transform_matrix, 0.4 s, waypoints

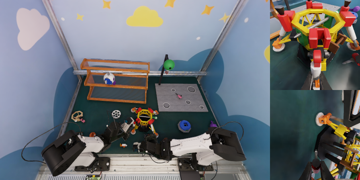R 144 -20 61, 67 26 -69, 67 17 72, 14. L 208 73 75, 55 -72 -43, -79 -61 3, 13. Camera -138 74 882, 64 -2 -77, 0 -100 2
right matrix: -0.305 0.675 0.672 0.144 0.950 0.169 0.262 -0.020 0.063 0.719 -0.693 0.061; gripper: 0.014
left matrix: 0.280 -0.789 0.547 0.208 -0.322 -0.614 -0.721 0.073 0.904 0.026 -0.426 0.075; gripper: 0.013

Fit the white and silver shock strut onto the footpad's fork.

right matrix: -0.304 0.675 0.672 0.144 0.950 0.167 0.263 -0.020 0.065 0.719 -0.692 0.061; gripper: 0.000
left matrix: 0.286 -0.783 0.552 0.203 -0.321 -0.622 -0.714 0.070 0.903 0.027 -0.430 0.075; gripper: 0.000
